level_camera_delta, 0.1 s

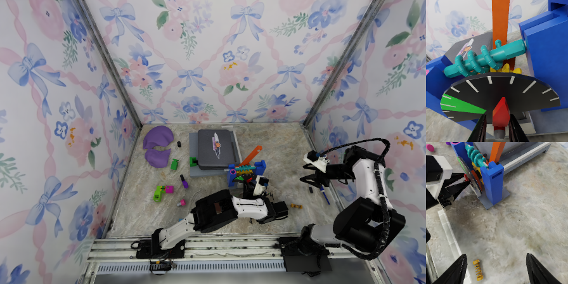R 399 690 372, -62 71 33, 49 1 87, 68. L 170 811 380, -22 24 95, 92 38 11, 25. Camera 900, 0 78 62, 100 0 0

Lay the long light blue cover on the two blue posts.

R500500500500500500501 L502498500500500499505
